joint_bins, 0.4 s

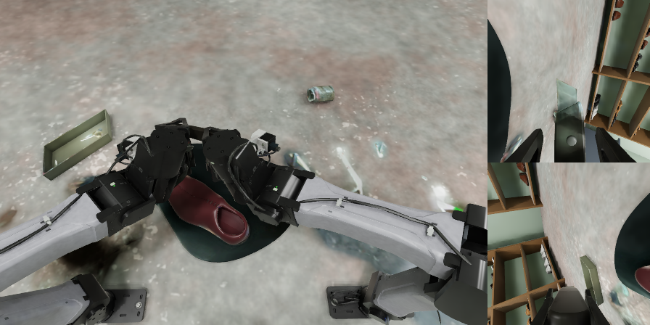R joints 59 94 73 -5 31 111, 319 57 247, 83 40 -39, -40 -6 -91, 32. L joints -45 74 52 -8 -34 -113, 341 122 233, 91 -10 -41, 41 4 91, 53. Camera -4 1 724, 48 -3 -88, -1 -100 2

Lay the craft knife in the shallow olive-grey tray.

128 128 128 128 128 128 0 128 128 128 128 128 128 147
